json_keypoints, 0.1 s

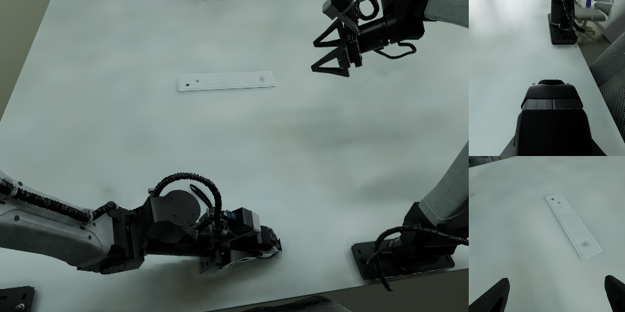R 427 -296 188, 28 77 -57, 94 -35 -1, 93. L 54 -84 48, -5 -90 -42, -100 4 2, 45. Camera -90 1 566, 55 -14 -83, -14 -99 7
{"right": {"points": [392.4, -387.9, 256.8, 373.4, -275.7, 188.6, 479.6, -315.5, 187.8]}, "left": {"points": [59.6, 24.6, 98.4, 21.3, -82.6, 48.4, 85.9, -85.5, 46.9]}}

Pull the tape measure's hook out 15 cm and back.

{"right": {"points": [393.1, -387.8, 254.4, 373.2, -275.7, 186.0, 480.0, -315.6, 184.5]}, "left": {"points": [62.1, 24.3, 87.9, 48.4, -83.4, 35.9, 68.4, -84.1, 36.0]}}
